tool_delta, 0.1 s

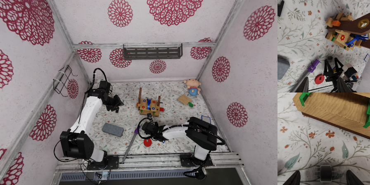R 71 863 388, -17 71 69, 97 1 23, 63. L -136 668 439, 46 85 27, 79 -52 31, 41. Camera 891, -1 77 64, 100 1 0

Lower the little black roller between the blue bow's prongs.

R495503514498499500501 L500500500500500500499
